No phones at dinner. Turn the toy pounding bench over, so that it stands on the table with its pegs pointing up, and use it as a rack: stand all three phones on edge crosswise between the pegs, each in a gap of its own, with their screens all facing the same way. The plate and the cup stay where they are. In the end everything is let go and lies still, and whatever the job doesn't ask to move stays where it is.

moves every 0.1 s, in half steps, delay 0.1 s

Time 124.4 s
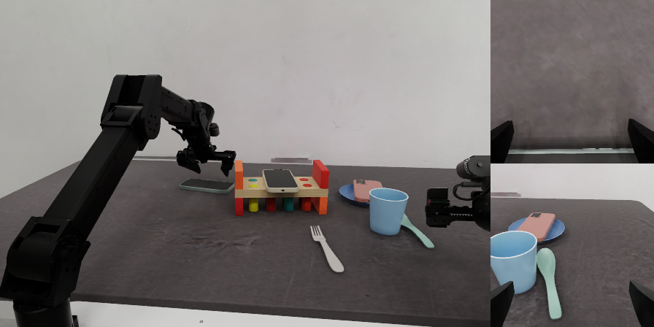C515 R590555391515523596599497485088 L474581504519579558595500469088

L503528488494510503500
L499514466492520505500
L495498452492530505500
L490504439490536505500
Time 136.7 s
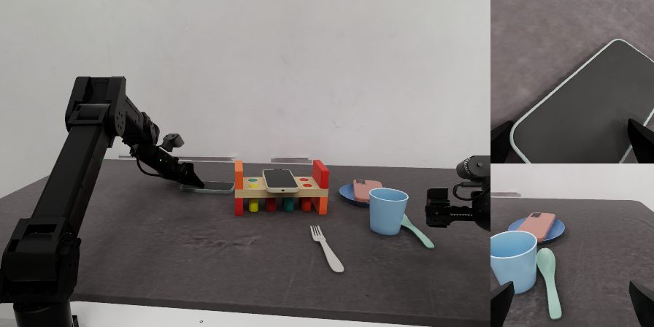C515 R590555391515523596599497485088 L461583490569564532553484417088

L509504445494518499500
L509502463494512499500
L509502463494512499500
L508502461494512499500
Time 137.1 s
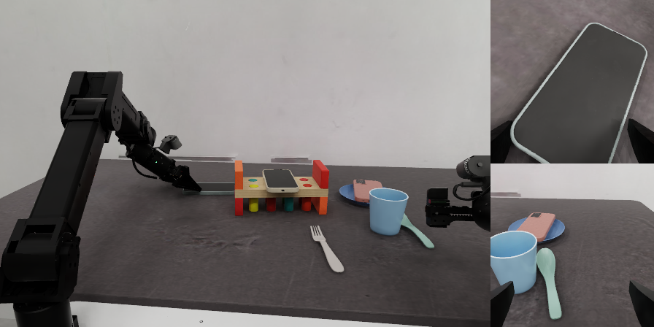C515 R590555391515523596599497485088 L461583483572565526545485412088

L510502459494512499500
L509502471494508499500
L507502473494506499500
L507500471494506499500
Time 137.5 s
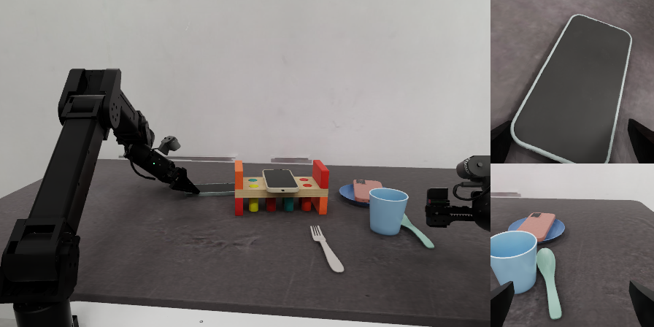C515 R590555391515523596599497485088 L461583480573565522541485410088

L509500471492508499500
L509500471494508499500
L507500471494508499500
L508500475494506499500
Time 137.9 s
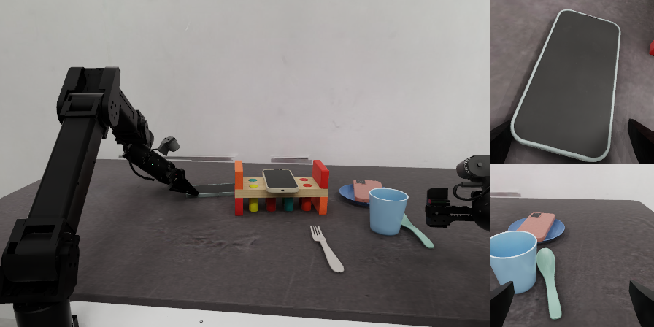C515 R590555391515523596599497485088 L461583477573565519537485408088

L508500481494504499500
L509500485494502499500
L507500487494502499500
L507500487494502499500
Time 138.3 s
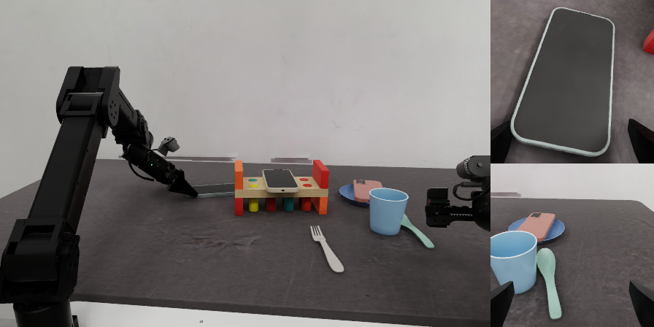C515 R590555391515523596599497485088 L461583476574565518536485408088

L507500487494502499500
L505500491
L503502494
L504502496
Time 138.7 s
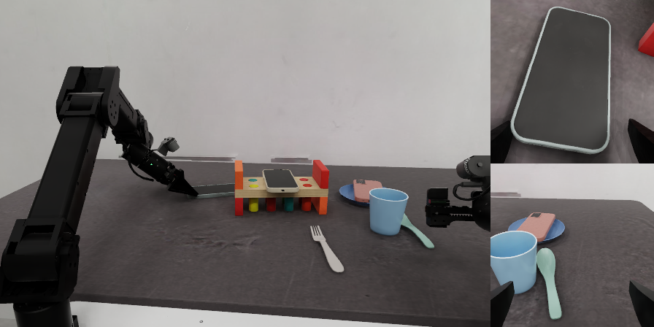C515 R590555391515523596599497485088 L461583475574565517535483408088

L504502496
L502502496
hold
hold
hold
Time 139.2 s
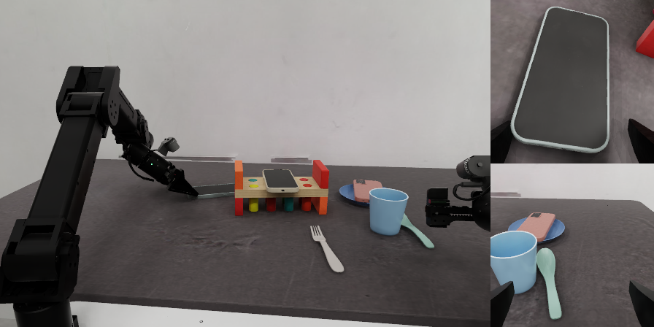C515 R590555391515523596599497485088 L462583474574565516535482408088

L505504508510506501500
L509504513520512500500
L510504517522512500500
L511504515520510500500
L509504515520508500500
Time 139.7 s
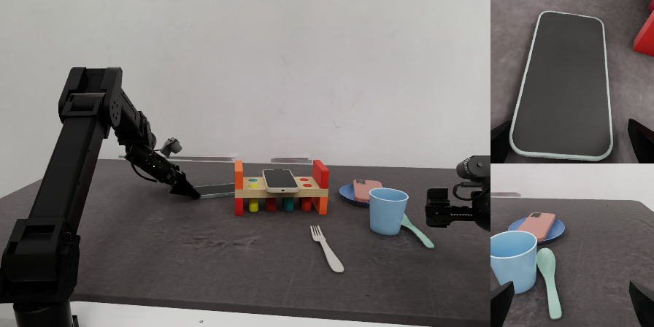C515 R590555391515523596599497485088 L464584475576564516529490405088

L507502515520508500500
L505502516518508502500
L501502514514504503500
L497500514512502501500
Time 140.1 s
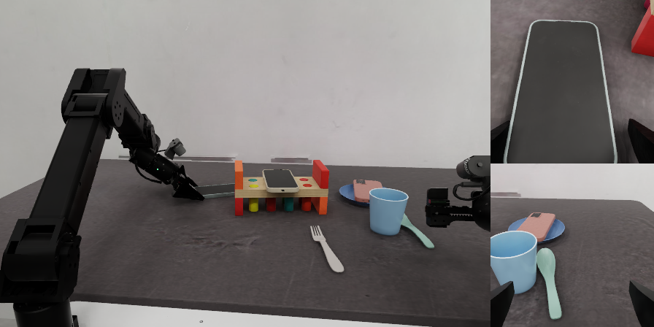C515 R590555391515523596599497485088 L467584475577562516524496403088

L495500513508500501500
L493498511506500501500
L491498513506500501500
L491498511506498501500
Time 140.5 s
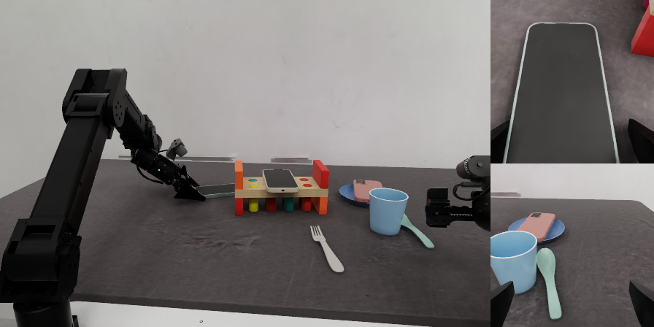C515 R590555391515523596599497485088 L467585476577562517523498403088

L493498509
L493498509
L493498507
L494498505
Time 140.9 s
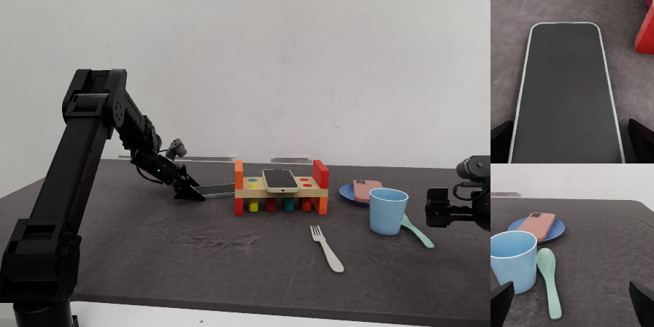C515 R590555391515523596599497485088 L467585477576562518523500403088

hold
hold
hold
L500498500502500500460
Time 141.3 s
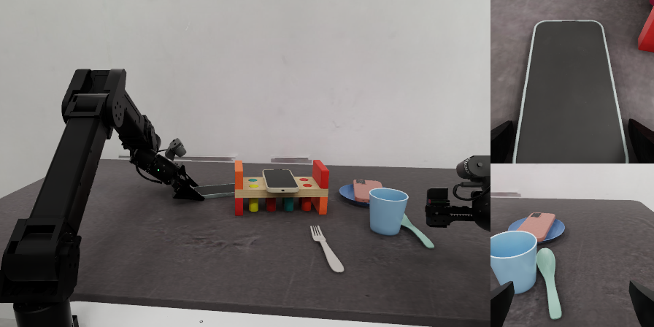C515 R590555391515523596599497485088 L466585477576562519524500403088

L500498500502500500460
L502498500500502500460
L502498500500502500460
L502498500500502498460
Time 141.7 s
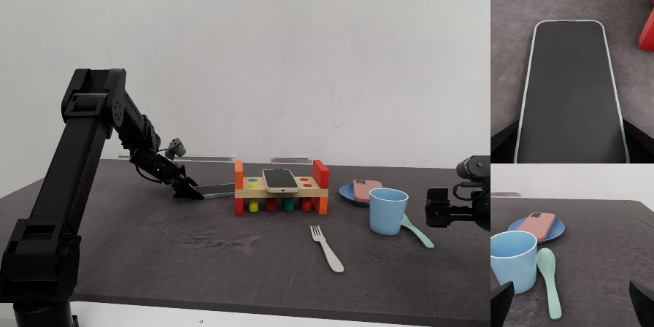C515 R590555391515523596599497485088 L466585477576563519524500403074

L504474498
L504450498
L485446493502486496490
L469448491505472493490
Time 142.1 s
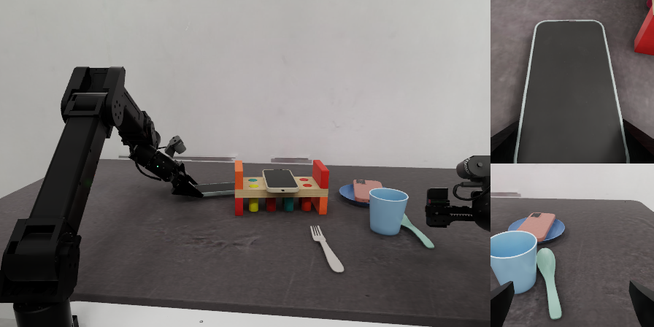C515 R590555391515523596599497485088 L466582476575564518525498403074

L453472492507460493490
L449492495507456493490
L451494489506456495490
L452488484506456497490
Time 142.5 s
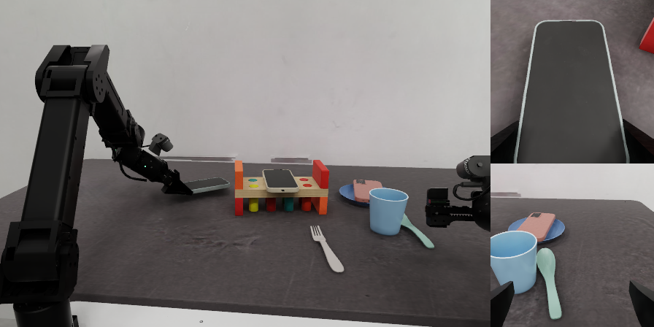C515 R590555391515523596599497485088 L455581470568563539552497414074

L452478476506456497490
L449476473506456499490
L448476479506458499490
L453478486508464501490
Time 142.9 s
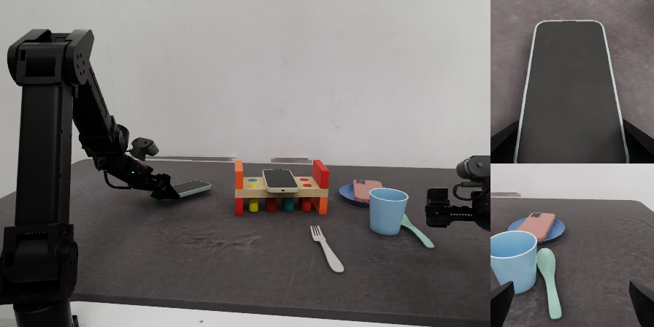C515 R590555391515523596599497485088 L447580462555564553571497430074

L461480494508470501490
L476492502508482499490
L487500509508490499490
L491504509508494501490
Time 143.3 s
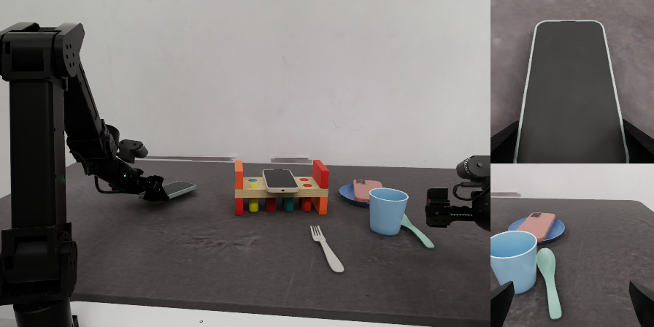C515 R590555391515523596599497485088 L441580459545565562582497443074

L493504509508494501490
L493502511508496499490
L493498511508496499490
L493498511508496501490
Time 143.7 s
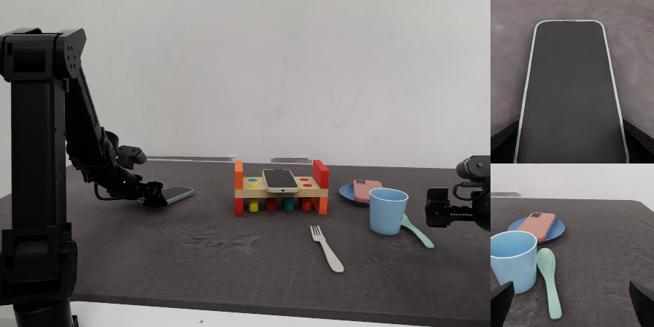C515 R590555391515523596599497485088 L440584459543564563584498445074

L493502509508496501490
L493500509506496501490
L493498507
L495498507
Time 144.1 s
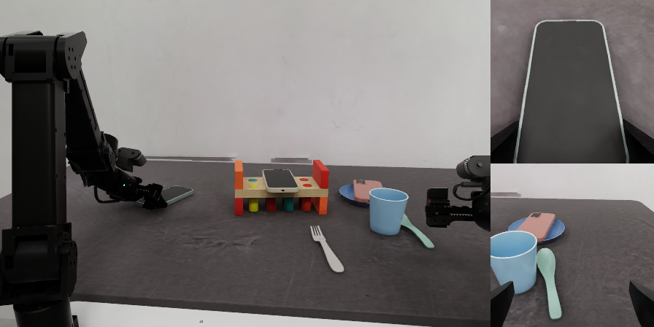C515 R590555391515523596599497485088 L440584459543563565584499445074

L495498507
L495496507
L493496507
L495496507
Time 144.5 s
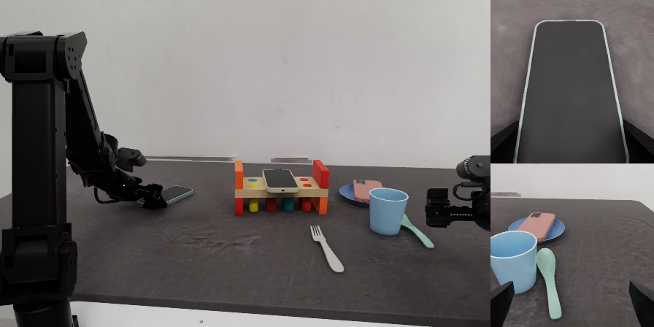C515 R590555391515523596599497485088 L439585459543563565584499446074

L496498504
L498498504
L500496502
hold
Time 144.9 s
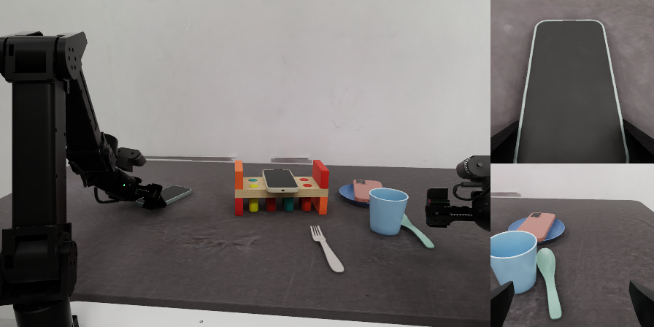C515 R590555391515523596599497485088 L439585459541563566585500447074

hold
L500498502500500500514
L500498500500500500514
L502498500500500500512
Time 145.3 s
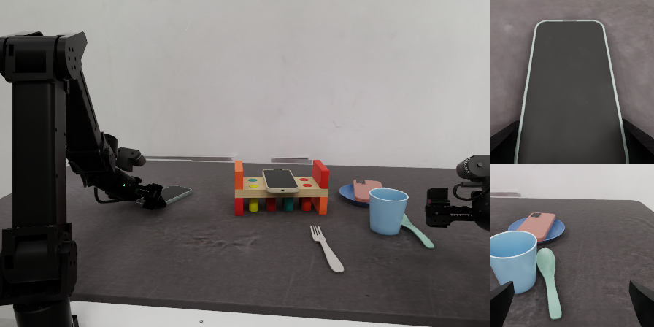C515 R590555391515523596599497485088 L439584460541562567585501447085

L502502496
L502504496
L502504496
L502504496
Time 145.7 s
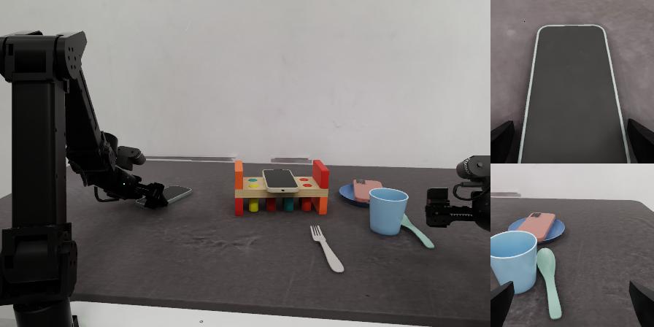C515 R590555391515523596599497485088 L439584460541562567585501447087

L502504498
hold
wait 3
L498480496
L495462492
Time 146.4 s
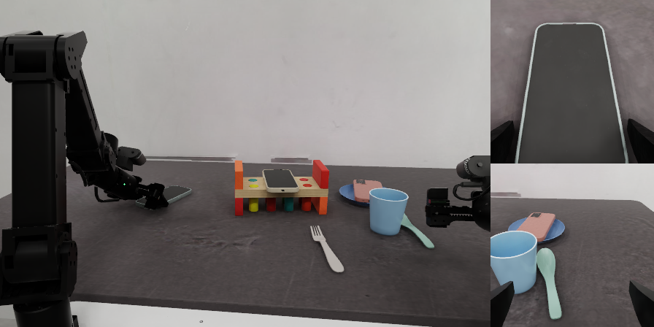C515 R590555391515523596599497485088 L439583459541563566585500447087

L511438489500496500500
L527430485500492498500
L551430483498484498500
L566436480494480499500
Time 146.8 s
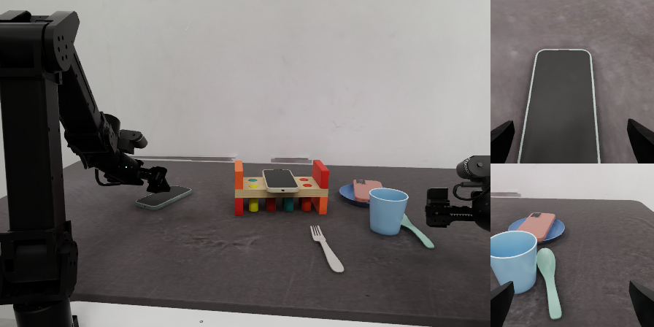C515 R590555391515523596599497485088 L444570457539562568587500451087

L572438479494474499500
L574438479494472499500
L567448486496474498500
L559458488496476498500
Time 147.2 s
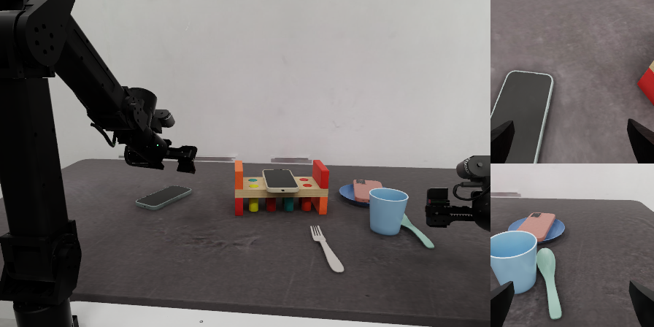C515 R590555391515523596599497485088 L461558452530564571592498462087

L551466489496478500500
L555468491498480500500
L560470492500480500500
L560474492500482502500
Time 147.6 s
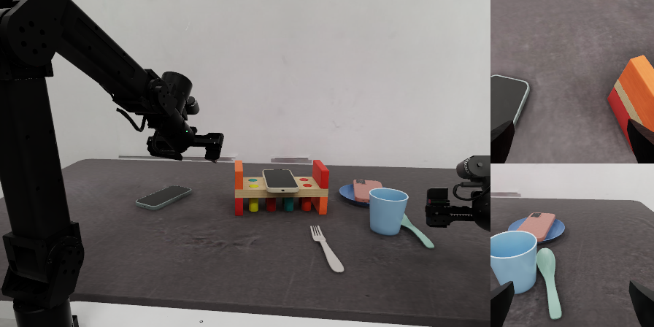C515 R590555391515523596599497485088 L472553450523566572596498471087

L560480492498482502500
L562484492498482502500
L562488492498482502500
L560492492498482504500
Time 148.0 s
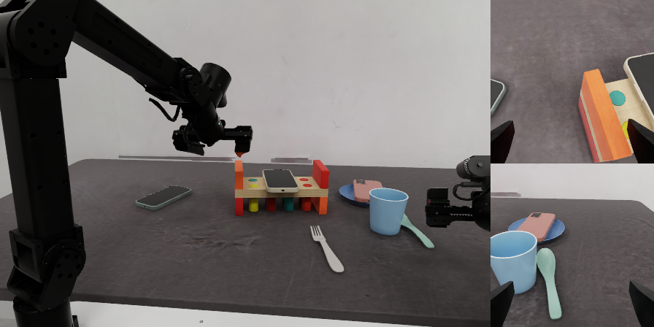C515 R590555391515523596599497485088 L487550447516567573598499480087

L562494492500482504500
L560496492500484504500
L560498494500484504500
L562502494502482504500
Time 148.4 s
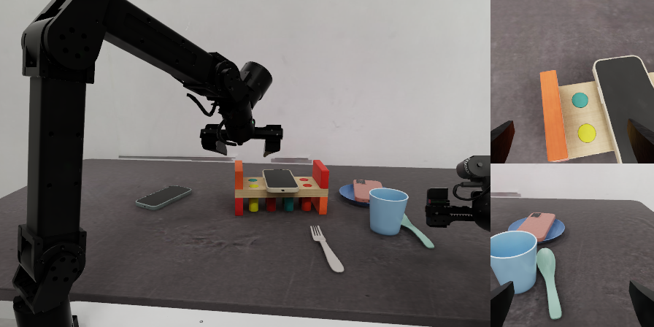C515 R590555391515523596599497485088 L501549445508568573599501488087

L552504495502484504500
L548512495504486502500
L542516498506486501500
L540518496506488501500
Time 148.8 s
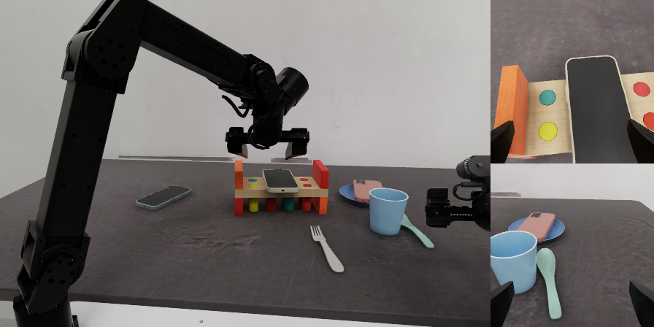C515 R590555391515523596599497485088 L513552443503567574600502495087

L522510500504490502500
L509512505506492499500
L505516506506494499500
L509518505508494499500
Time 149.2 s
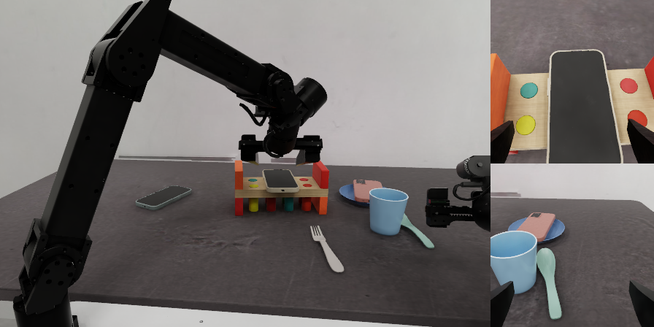C515 R590555391515523596599497485088 L516555443500566575600502498087

L508516503508496499500
L507512505508496499500
L505510506506496499500
L505510506506494499500
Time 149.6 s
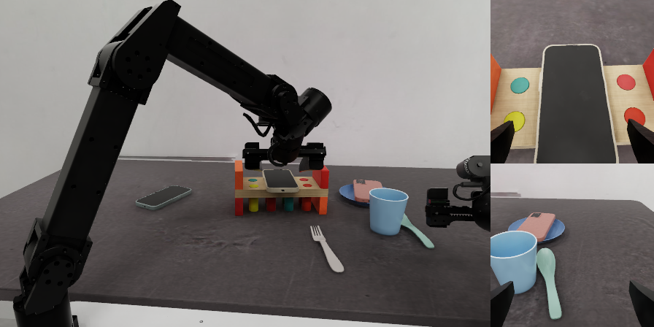C515 R590555391515523596599497485088 L518558443500564577600500499087

L504512504506496499500
L502510504506496499500
L499502506
L497498506
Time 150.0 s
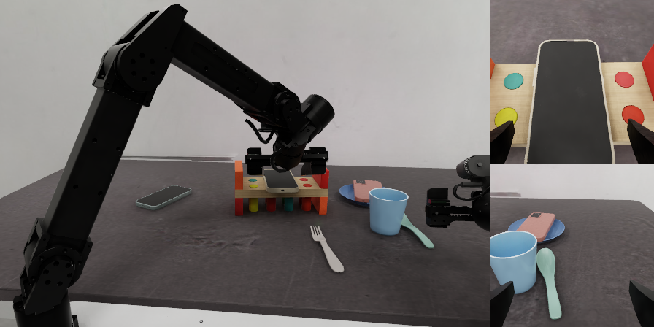C515 R590555391515523596599497485088 L519560443500563578600499501087

L496498504
L496498504
L496498504
hold
